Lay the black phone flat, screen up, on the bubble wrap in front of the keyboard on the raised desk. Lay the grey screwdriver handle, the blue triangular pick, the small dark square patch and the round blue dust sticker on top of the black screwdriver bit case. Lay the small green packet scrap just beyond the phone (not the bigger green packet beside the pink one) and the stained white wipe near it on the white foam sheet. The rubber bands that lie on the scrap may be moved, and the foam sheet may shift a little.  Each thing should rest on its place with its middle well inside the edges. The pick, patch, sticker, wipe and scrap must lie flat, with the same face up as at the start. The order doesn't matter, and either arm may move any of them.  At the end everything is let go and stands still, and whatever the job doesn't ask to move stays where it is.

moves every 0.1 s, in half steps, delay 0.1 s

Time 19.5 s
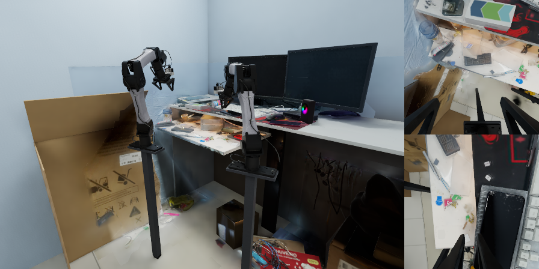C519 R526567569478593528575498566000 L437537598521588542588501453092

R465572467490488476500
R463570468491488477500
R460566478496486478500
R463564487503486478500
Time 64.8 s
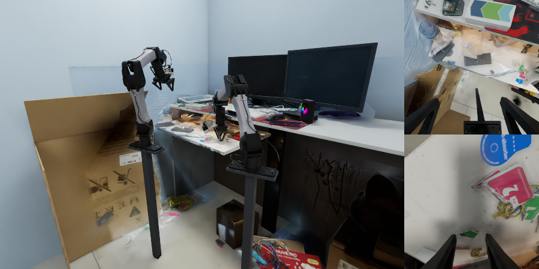C519 R523611559499600501475499597046 L437537598521588542588501453092

R503518492
R502514497
R501510498
R501508498
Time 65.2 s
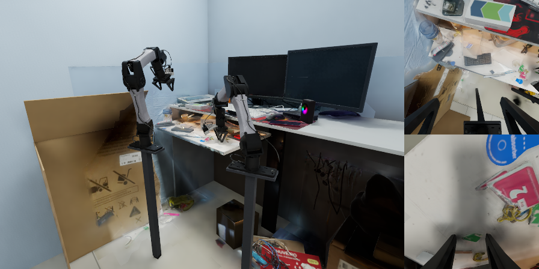C519 R523613558499600500475499597046 L437537598521588542588501453092

R501508498498500499495
R501508498498500499495
R501508498498500499495
R503506495497500498495
R502506494496500499495
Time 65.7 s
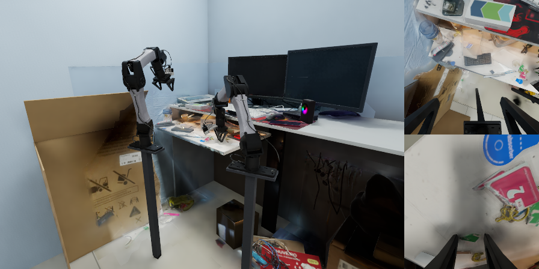C519 R523613559499600502475498597039 L437537598521588542588501453092

R502506494496500499495
R502506494496500499495
R502506494496500499495
R502506494496500499495
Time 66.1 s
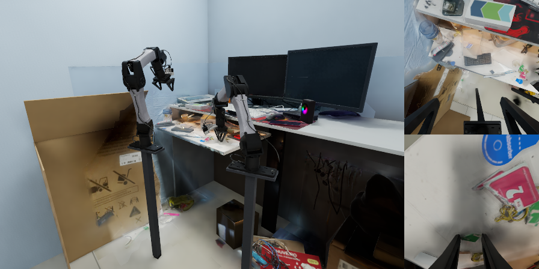C519 R523613559499600502475498597032 L437537598521588542588501453092

R502506494496500499495
R503506492496500499495
R503506492496500499495
R503506492496500499495
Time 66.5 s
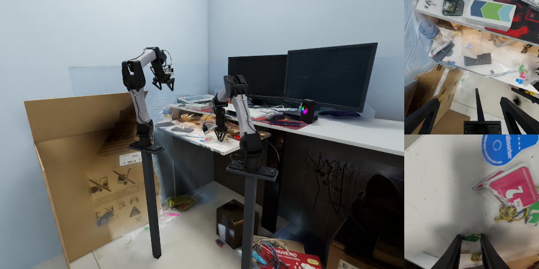C519 R523613559499600502475498597030 L437537598521588542588501453092

R502494494496500499507
R502482494
R502464494
R501446496
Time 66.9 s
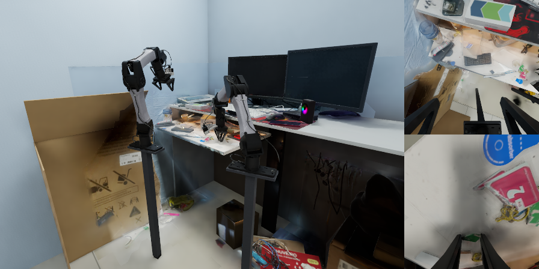C519 R523613559499600500475499597030 L437537598521588542588501453092

R501448503
R499456509
R497466508
R498468511506500502500
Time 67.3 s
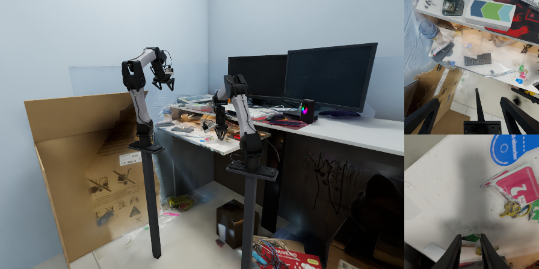C519 R523610557500600496475503597030 L437537598521588542588501453092

R497468512506500502500
R496470514509500501500
R498476511506500502500
R499482504
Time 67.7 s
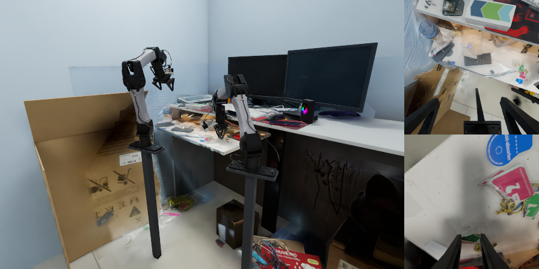C519 R523609558500600497475503597030 L437537598521588542588501453092

R499482504
R499484504
R499484504
R499486504
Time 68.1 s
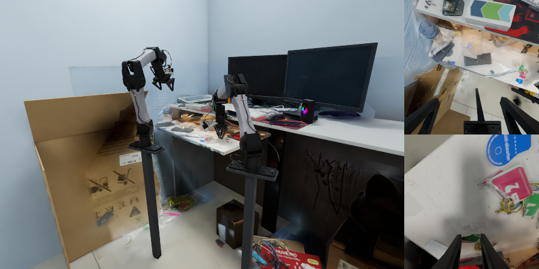C519 R523607558500600498475502597030 L437537598521588542588501453092

R499492504
hold
hold
hold
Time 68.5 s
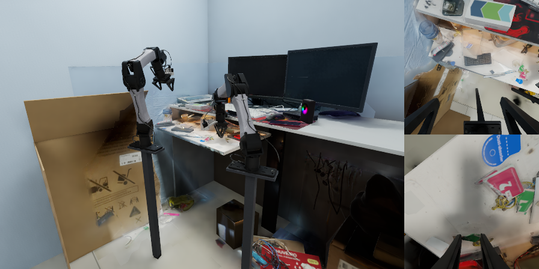C519 R523606559499600500475500597030 L437537598521588542588501453092

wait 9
R490488508508500503500
R480472515516500506500
R458462534522500507500
R438454553527502511500
R440460554527502511500
R429472559525500509500
R427488559520500509500
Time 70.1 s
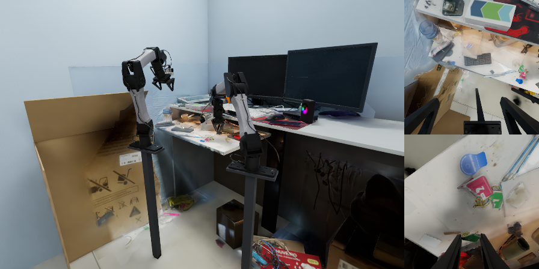C519 R518599564496599509476490597030 L437537598521588542588501453092

R427494566520502509500
R425516568516502508500
R427534566513502506500
R432540565513502506500
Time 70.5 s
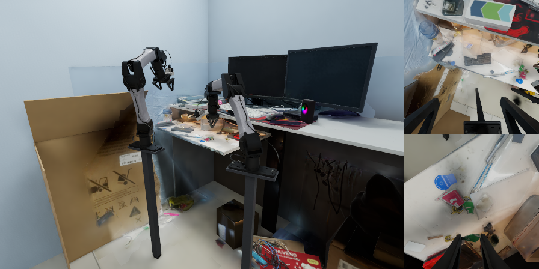C519 R507593575491597522477477594030 L437537598521588542588501453092

R436542570514500507500
R443542570517500507500
R452542564516502506500
R467550557516502506500
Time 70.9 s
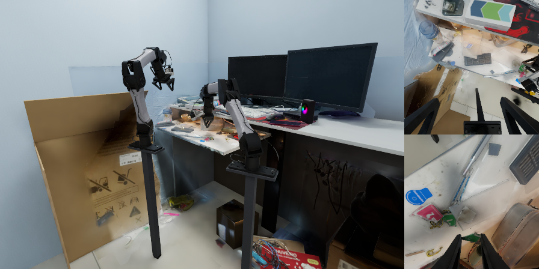C519 R501596584489596527477471593030 L437537598521588542588501453092

R477552552516500506500
R483552551517500507500
R488556547516500506500
R487560537512498503500
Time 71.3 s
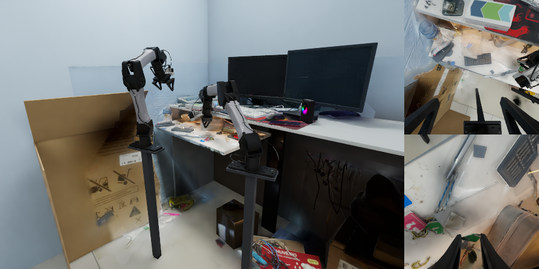C519 R499597588487593533479465591030 L437537598521588542588501453092

R488562528508498503500
R490562522506498502500
R492566519
R493568514
